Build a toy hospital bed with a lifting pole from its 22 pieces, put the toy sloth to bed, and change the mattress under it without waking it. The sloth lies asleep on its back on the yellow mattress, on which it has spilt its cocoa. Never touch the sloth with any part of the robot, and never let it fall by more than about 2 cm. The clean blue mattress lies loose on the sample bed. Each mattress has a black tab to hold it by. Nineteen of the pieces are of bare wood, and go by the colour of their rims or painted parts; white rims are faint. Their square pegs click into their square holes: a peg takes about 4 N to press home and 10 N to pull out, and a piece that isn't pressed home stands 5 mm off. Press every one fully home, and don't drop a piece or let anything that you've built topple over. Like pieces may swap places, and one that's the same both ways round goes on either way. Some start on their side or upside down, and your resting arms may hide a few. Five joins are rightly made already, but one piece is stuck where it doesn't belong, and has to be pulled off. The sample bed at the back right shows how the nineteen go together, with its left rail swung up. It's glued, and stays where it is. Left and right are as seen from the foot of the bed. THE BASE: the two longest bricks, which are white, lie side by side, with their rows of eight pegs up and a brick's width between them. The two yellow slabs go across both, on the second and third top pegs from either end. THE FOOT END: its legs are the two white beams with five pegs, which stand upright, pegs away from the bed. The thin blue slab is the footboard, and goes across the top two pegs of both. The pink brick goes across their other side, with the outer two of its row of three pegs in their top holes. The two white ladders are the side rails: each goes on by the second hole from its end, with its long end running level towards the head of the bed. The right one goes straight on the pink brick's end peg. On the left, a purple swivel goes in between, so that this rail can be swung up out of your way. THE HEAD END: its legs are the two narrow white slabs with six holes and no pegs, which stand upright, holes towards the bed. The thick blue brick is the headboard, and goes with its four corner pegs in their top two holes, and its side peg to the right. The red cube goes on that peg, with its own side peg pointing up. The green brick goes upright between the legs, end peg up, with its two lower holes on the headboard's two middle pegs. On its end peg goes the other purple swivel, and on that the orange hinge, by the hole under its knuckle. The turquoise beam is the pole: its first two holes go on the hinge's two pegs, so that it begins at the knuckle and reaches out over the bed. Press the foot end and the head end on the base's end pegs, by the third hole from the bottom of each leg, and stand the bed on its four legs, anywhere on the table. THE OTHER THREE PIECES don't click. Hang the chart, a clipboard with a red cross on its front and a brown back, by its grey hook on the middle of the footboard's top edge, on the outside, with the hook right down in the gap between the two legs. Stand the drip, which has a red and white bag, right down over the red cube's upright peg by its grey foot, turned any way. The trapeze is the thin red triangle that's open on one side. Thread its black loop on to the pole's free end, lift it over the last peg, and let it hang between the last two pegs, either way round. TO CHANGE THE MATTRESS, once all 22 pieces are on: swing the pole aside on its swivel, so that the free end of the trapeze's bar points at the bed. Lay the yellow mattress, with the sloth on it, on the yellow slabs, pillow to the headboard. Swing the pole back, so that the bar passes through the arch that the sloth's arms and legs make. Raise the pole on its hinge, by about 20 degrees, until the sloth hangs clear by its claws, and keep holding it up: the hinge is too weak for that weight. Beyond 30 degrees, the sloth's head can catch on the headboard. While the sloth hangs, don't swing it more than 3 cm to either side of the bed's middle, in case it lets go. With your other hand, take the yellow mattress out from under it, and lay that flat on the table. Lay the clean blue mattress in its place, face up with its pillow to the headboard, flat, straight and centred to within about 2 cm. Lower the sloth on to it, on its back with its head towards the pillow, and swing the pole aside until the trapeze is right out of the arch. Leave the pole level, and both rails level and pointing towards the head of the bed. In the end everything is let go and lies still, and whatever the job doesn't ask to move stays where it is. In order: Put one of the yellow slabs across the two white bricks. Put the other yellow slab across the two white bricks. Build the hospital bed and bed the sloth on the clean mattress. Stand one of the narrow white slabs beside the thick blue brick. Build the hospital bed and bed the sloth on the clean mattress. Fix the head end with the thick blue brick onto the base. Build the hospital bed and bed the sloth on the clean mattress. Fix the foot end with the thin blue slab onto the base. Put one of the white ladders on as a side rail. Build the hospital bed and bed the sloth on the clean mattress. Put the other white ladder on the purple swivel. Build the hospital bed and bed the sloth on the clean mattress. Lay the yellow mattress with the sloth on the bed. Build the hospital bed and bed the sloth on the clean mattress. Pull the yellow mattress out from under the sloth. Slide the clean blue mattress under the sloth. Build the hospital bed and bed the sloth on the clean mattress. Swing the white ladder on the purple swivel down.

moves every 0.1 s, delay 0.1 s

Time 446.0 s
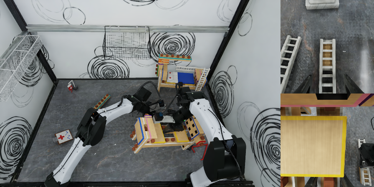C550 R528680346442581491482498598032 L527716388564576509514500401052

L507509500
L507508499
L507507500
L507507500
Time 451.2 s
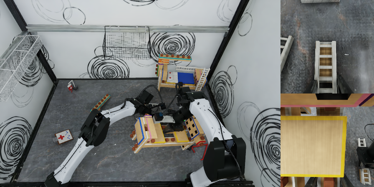C550 R528680346442581491482498598032 L530722387563577508514498401032

R501501501499502499490 L502456507499497494490
R502502503498507495490 L498455515497492489490
R502503504498512491490 L491458523494488485490
R503502506498520488490 L481459533491483482490
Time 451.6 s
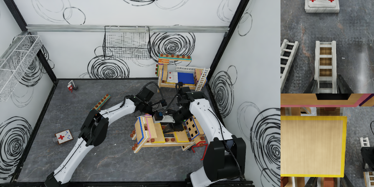C550 R528681346443582491485500599032 L531716388565575507518494402032

R502500508500524486490 L475456539491481480490
R501495508502530486490 L471453541490480478490
R500493509504534487490 L471451539490480476490
R500491510505537489490 L468450536490481475490
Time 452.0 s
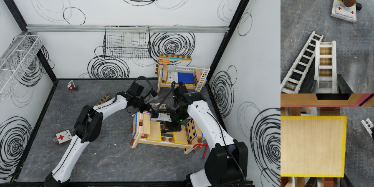C550 R528680347453589500506504600032 L521713399573567512536477410032

R500491512506538491490 L465450534489482474490
R499490515507539494490 L460449532489483474490
R497487519508540497490 L456448530489483473490
R493485523508540499490 L452448526490484473490
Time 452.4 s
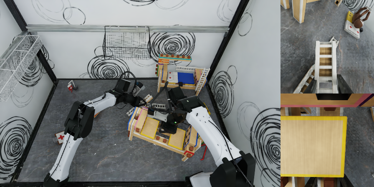C550 R526677346465593512538502593032 L507708409581555519548454425032

R489482526508540501490 L450447522490485473490
R483478531508540503490 L447446517490487473490
R478473537509540505490 L444446513491488473490
R471475540508540505490 L441447506491490473490
